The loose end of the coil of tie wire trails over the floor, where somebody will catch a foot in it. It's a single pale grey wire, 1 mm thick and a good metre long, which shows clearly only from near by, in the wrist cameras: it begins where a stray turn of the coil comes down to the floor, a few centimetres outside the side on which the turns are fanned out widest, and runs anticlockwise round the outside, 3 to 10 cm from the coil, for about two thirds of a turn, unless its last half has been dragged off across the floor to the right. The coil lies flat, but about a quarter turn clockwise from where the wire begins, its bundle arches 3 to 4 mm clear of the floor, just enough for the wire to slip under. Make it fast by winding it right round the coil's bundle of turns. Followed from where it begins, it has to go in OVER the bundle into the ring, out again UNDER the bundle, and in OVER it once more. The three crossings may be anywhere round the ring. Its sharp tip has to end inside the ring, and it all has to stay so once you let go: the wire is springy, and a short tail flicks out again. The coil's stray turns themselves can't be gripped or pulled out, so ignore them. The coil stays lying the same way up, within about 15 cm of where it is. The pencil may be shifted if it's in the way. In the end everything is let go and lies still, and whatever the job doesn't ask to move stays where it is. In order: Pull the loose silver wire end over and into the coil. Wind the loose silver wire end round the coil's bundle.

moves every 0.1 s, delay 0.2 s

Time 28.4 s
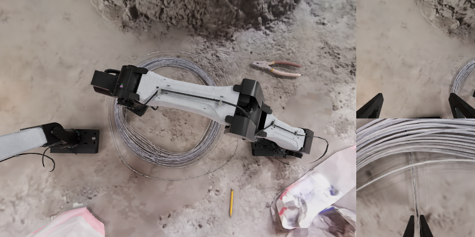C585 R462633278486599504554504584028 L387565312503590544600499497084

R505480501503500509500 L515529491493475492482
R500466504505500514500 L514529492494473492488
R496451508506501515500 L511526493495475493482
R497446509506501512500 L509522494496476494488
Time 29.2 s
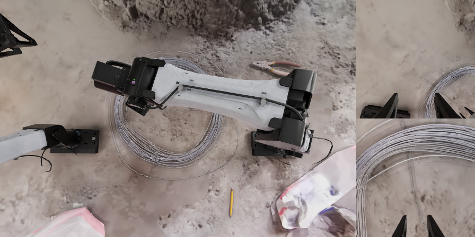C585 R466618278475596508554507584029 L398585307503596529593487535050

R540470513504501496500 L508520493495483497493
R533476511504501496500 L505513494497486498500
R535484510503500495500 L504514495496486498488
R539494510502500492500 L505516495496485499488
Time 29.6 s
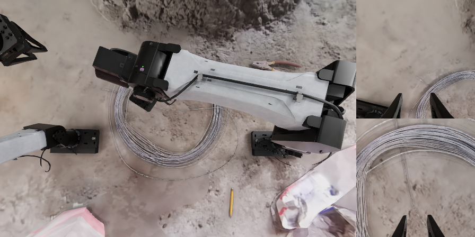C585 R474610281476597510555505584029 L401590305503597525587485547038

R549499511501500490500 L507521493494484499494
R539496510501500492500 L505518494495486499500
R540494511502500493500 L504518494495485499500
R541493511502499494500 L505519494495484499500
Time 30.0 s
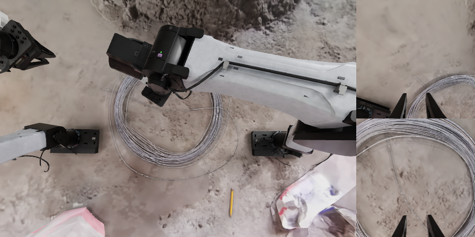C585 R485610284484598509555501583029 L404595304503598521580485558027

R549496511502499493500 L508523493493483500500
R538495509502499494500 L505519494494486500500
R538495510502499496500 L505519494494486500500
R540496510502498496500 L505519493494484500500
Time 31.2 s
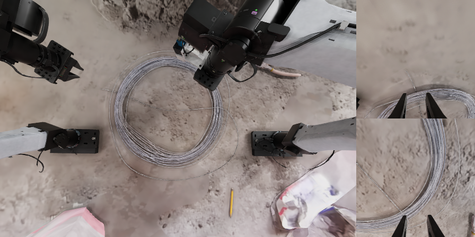C585 R522607294494599511556495582029 L413612300502600508553492585027

R542500511503498498500 L508522488492483501500
R534499509503498498500 L505518489493486502500
R533498509503497498500 L509519488494488501500
R535499509503497498500 L511521488494488501500
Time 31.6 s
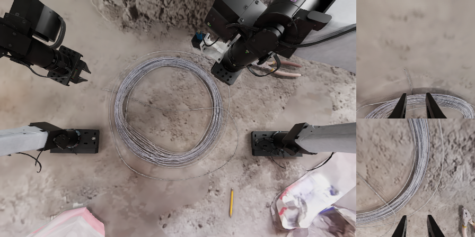C585 R534606298494599513557493582029 L416617299501600504541496591027

R543500510503497498500 L513526485493488501500
R535500509503498498500 L510521487493489501500
R533499508503497498500 L505512491495492501500
R534501508502496498500 L501505493497494501500
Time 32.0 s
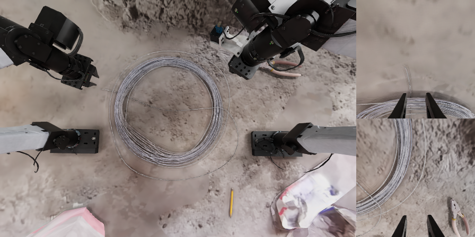C585 R546605302496599516558490581029 L421624297500600500533500594027

R542501509502497498500 L498503493497497502500
R534501507502498498500 L497503491496498502500
R531500506502496498500 L496503491496499502500
R532501506501495498500 L496503490496499502500
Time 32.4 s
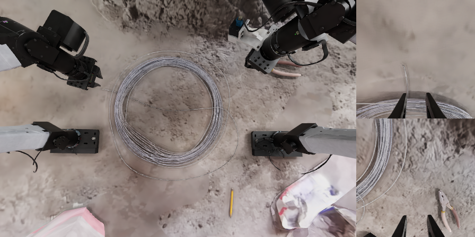C585 R558604305498598518559487580029 L422624298502600501529498596027

R538502507501496498500 L496503490496499502500
R533502505501497499500 L496502492496499502500
R525502503501496500500 L497501494497500502500
R520502502500495500500 L498500497
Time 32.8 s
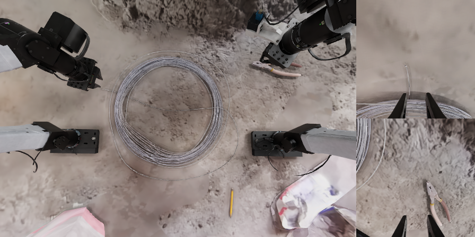C585 R569604309499598519558485580029 L421625296500600499528500596027

R518502502500496500500
R517502502500497500500
R513502500500497501500
R509502500500497501500 L501499502
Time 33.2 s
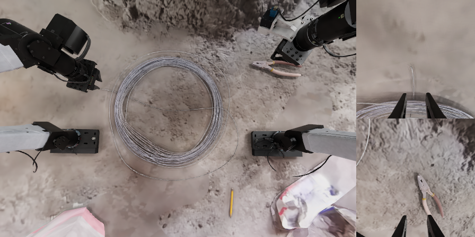C585 R576603310500598519557484581029 L421625295499600497528503596027

R507502499500497501500 L501499502
R506502499 L501499502
R507502500 L501499502
R507502500 L501499502
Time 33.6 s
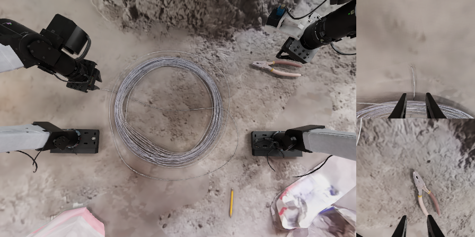C585 R579603311499598519555484582029 L421625295499600497528503596027

R505501499 L501499502
R502501499 L501499502
R499501498 L500499502
R498501498
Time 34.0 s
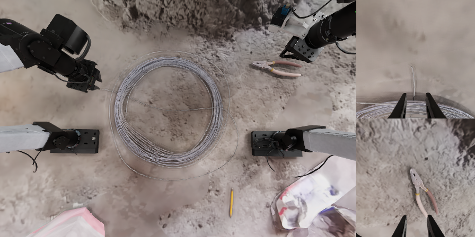C585 R582603311499598519555484582029 L421625295499600497529503596027

R498501498
R499502498
R499502498
R499501498
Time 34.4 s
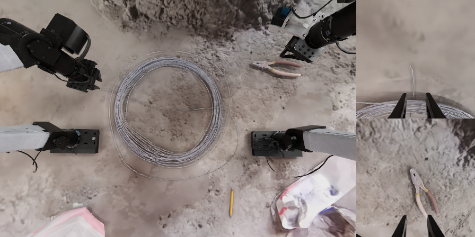C585 R581603311499598519555485582029 L421625295499600497529503596027

hold
hold
hold
hold
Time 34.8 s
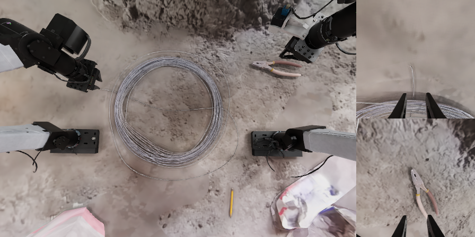C585 R581604311498598519554485583029 L421625295499600497529503596027

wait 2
L501502500
L502505499500499500500
L502506498
L502509496
L502511494
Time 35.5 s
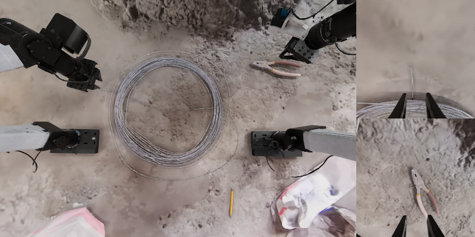C585 R581604311498598519554485583029 L421625296500600498528502596027

L501512493498498501500
L501513492498498501494
L501513492499498501494
L500513492
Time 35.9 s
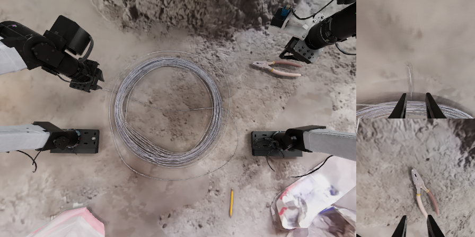C585 R581604311498598519554485583029 L422627296500600499528501596025

L499513493
L499513495
L498513495
L498514495
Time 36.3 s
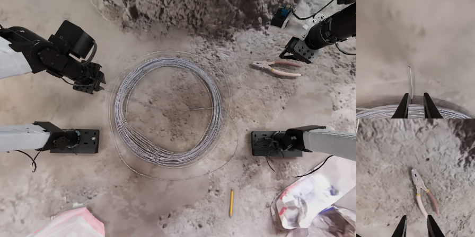C585 R581604311498598519554485583029 L423629295500600499527501596022

L498514495
L498514495
L498514495
L498514495
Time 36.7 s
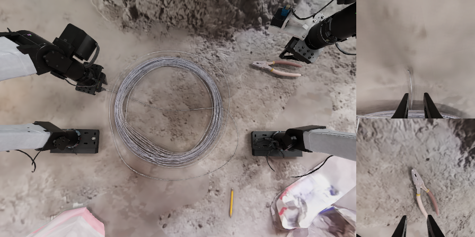C585 R581604311498598519554485583029 L423632295500600499527501596022

L498513494
L498513494
L498514494
L498514494
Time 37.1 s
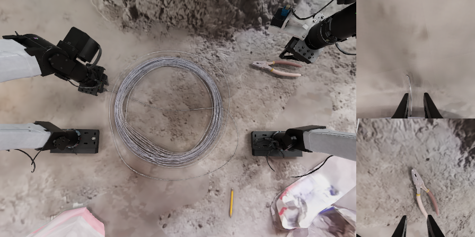C585 R581604311498598519554485583029 L423635295500600499527501596022

L498514494
L498514495
L500500500500500500500
L500500500
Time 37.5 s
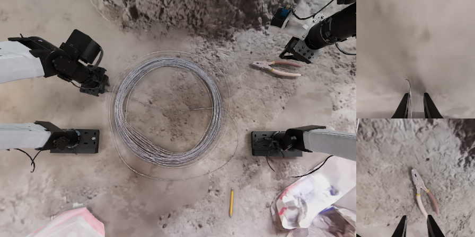C585 R581604311498598519554485583029 L423636295500600499527501596022

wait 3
L500502500
L500502500500500500479
L500502500500500500479
L500501500500500500493
hold
hold
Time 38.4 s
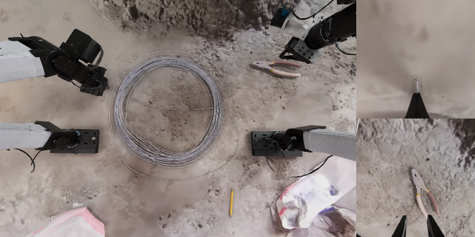C585 R581604311498598519554485583029 L423636295500600500527500596001

hold
L496496500
L492490501
L477480505500503500500
L463471510500507500500
L455470511500509500500
L456475508500512500500
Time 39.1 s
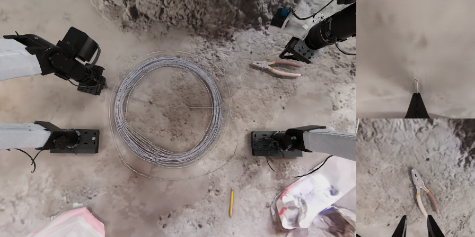C585 R581604311498598519554485583029 L418633298500600500526500597001

L457481503498514500500
L470486500498513500500
L470488501499513499500
L467489502500513499500
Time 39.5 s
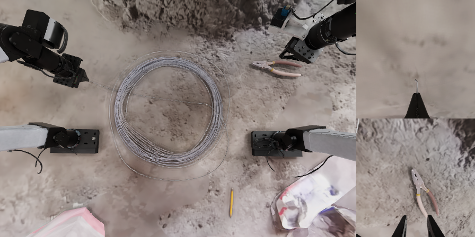C585 R581604311498598519554485583029 L403628301499600499531501595001

L459489503501512499500
L470490503501511499500
L471490504501512499500
L467491505501513499500
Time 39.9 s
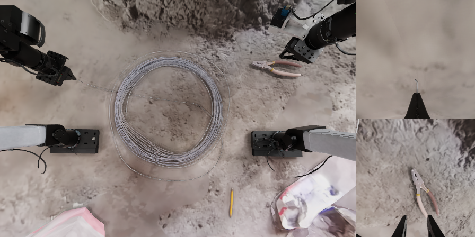C585 R581604311498598519554485583029 L392627302499600498538502592001

L461492506501512498500
L470495504500511498500
L476496504500511498500
L481495504500511498500
